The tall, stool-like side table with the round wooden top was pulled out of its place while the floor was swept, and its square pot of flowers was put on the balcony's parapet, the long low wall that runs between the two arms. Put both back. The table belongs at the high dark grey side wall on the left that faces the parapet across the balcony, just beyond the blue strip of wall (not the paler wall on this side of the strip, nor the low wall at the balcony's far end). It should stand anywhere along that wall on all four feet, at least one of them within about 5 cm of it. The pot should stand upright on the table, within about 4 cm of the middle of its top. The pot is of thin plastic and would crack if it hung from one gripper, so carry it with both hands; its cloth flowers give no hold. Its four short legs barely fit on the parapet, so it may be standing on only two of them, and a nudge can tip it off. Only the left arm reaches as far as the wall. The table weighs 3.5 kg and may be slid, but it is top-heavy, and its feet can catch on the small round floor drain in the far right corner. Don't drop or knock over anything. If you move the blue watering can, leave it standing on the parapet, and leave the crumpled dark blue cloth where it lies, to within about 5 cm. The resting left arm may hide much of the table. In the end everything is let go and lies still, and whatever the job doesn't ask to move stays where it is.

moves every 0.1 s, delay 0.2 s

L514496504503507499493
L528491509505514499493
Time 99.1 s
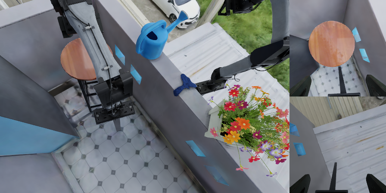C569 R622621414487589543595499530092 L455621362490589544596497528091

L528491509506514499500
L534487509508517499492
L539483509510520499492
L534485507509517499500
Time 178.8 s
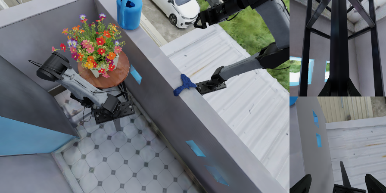C569 R585621392479589540587498549088 L456734343519572567403501526021

L496500501
L496500501
L496500501
L496500501
L496500501
L496500501
L496500501
L496500501
L496500501
L496500501
L497500501
L497500501
L496500501
L495495506505502503490
L493489511509505506490
L484485513513506508490
L474480515516507511490
L466479514516506511490
L459477512516504512490
L454479507515502512490
L450479503513501512490
L447479500513500511490
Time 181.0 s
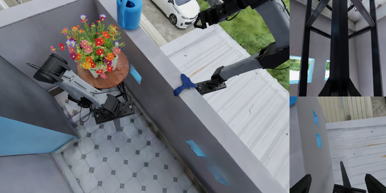C569 R585621392479589540587498549088 L453734342522570568404502529021

L445480497512499511490
L444479495512497510490
L443479493511495510490
L443479491511493510490
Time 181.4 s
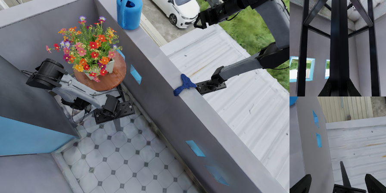C569 R585621392479589540587498549088 L447734339525569568406501533021

L443479490511492509490
L444478489511490508490
L445477489512488508490
L448477490513486507490
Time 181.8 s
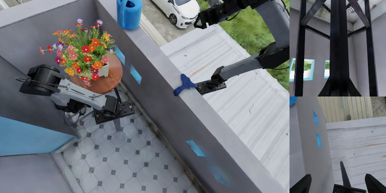C569 R585621392479589540587498549088 L439734334524570567406499534021

L450476490514485506490
L452475490514485506490
L453475490515484506490
L456474491515484507490
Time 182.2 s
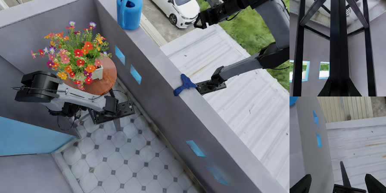C569 R585621392479589540587498549088 L431734328518571569404499526022

L457474492515484507490
L458473492515483507490
L457473491515483507490
L456472490515482507490
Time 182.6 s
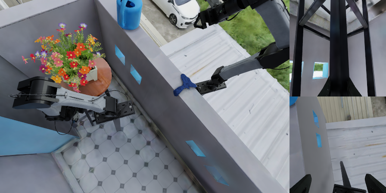C569 R585621392479589540587498549088 L427734324511570570402498518022

L454472489515482508490
L454471489515482508490
L454471489515482509490
L454471489515481509490
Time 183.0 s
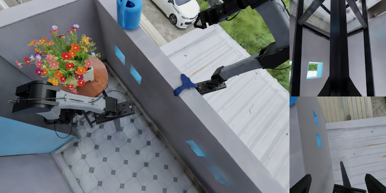C569 R585621392479589540587498549088 L424734321506570571400498510022

L455471488515482510490
L456470488514482510490
L458471487514483510490
L460471488513484511490
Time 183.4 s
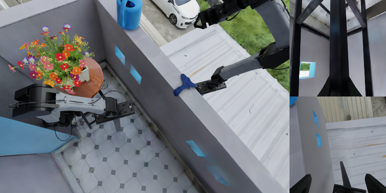C569 R585621392479589540587498549088 L419733318496569572400497497023

L462470488513484511490
L463470487512485511490
L464470486512486511490
L464470485511486511490
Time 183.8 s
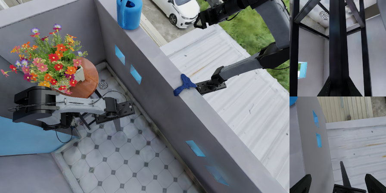C569 R585621392479589540587498549088 L415733316488568572401496488023

L464470486510485512490
L464470485510485512490
L463470484509486511490
L463469483509486511490
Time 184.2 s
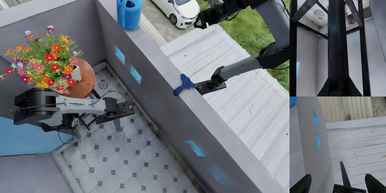C569 R585621392479589540587498549088 L413733315480568571403495478023

L461469482509485512490
L464469483508487512490
L467469485508491512490
L479476490507495509490
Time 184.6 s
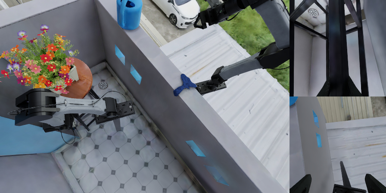C569 R585621392479589540587498549088 L410733313473568568405494468024

L488481495506498506490
L492484496505499505490
L497487498504500503490
L500489499504501502490
L503491499503501501490
L504492499503501501490
L506493500503502500490
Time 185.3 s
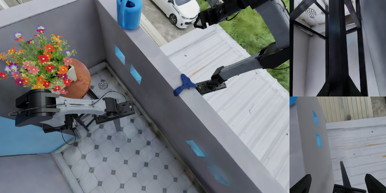C569 R585621392479589540587498549088 L410733312472568568406494467024

L509495501502502499490
L511496501502502499490
L514498502502502498490
L513498502502502498490
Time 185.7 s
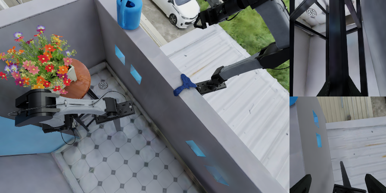C569 R585621392479589540587498549088 L410733312473568568406495468024

L513498502502502498490
L513498502502502498490
L513498502502502498490
L513498502502502498490
L513498502502502498490
L513498502
L510497501
L510497501
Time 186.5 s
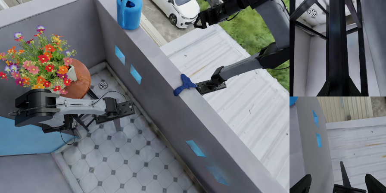C569 R585621392479589540587498549088 L410733312474568568405495468024

L510497501
L510497501
L508498502
L508498502
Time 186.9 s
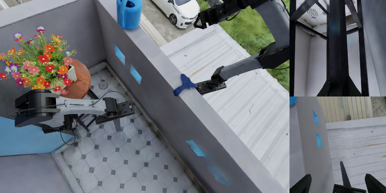C569 R585621392479589540587498549088 L410733312474568569405496468024

L508498503
L507498503
L506498503
L505498504
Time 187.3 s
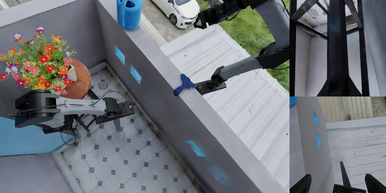C569 R585621392479589540587498549088 L411733311474568568405496468023

L505498504
L505498504
L505498504
L504498504
L504498504
L503498505
L503498505
L503498504
L503498504
L503498504
L503498505
L502498504
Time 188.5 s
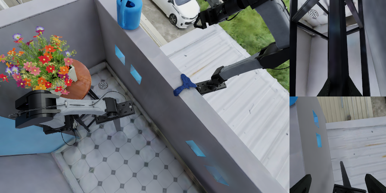C569 R585621392479589540587498549089 L412733311474568568405496468023

L501498504
L500498503
L500498503
L500498503
L500498503
L500498503
L500498503
L500498503
L500498503
L500498503
L500498503501500500540
L500498503501500500540
L498500500500500501532
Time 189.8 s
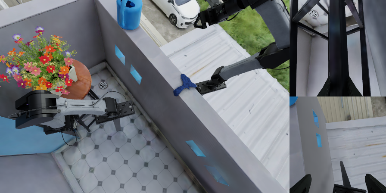C569 R585621392479589540587498549089 L413733312475567570405497468033

L487505491494499503500
L487507489493499503500
L488507489492499502500
L491507490493499501500
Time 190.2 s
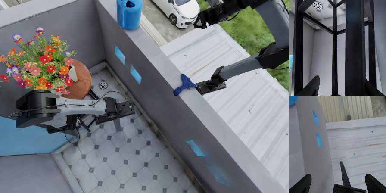C569 R585621392479589540587498549089 L415731314476563574405500469064

L495506492494499500500
L497499486495499500500
L499491480496499501500
L502480474498500502500
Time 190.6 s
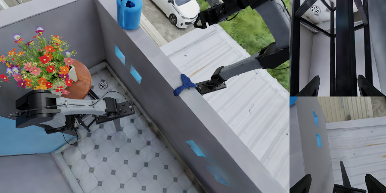C569 R585621392479589540587498549089 L414732312477567570405500469064

L503474468498500504500
L503472467498501506500
L503472468497502507500
L501482478497503507500
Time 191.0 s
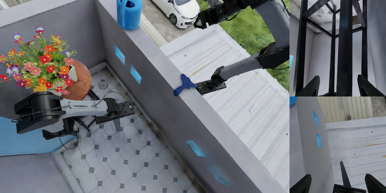C569 R585621392479589540587498549089 L417724304477568570406503466064

L498491487497503507500
L499497494499503505500
L500498496
L500498496
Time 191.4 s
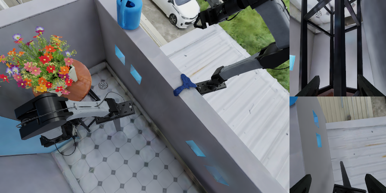C569 R585621392479589540587498549089 L417721300476568569405498468064

L500498496
L500499498
hold
hold
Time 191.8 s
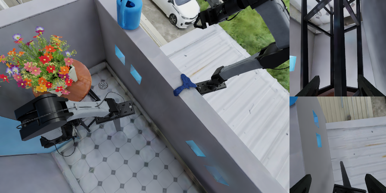C569 R585621392479589540587498549089 L417721299475568569405497469064

hold
hold
hold
hold
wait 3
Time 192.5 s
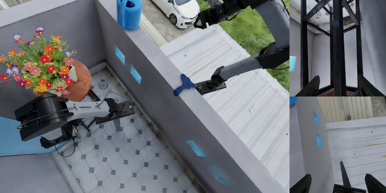C569 R585621392479589540587498549089 L417721299475568569405496469064

hold
hold
hold
hold
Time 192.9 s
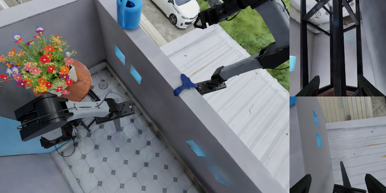C569 R585621392479589540587498549089 L417721299475567569405496469064

hold
hold
hold
hold
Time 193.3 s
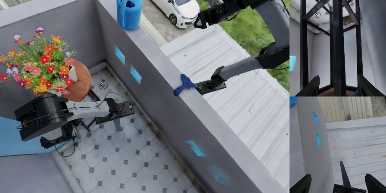C569 R585621392479589540587498549089 L416721299475567569405496469064

done
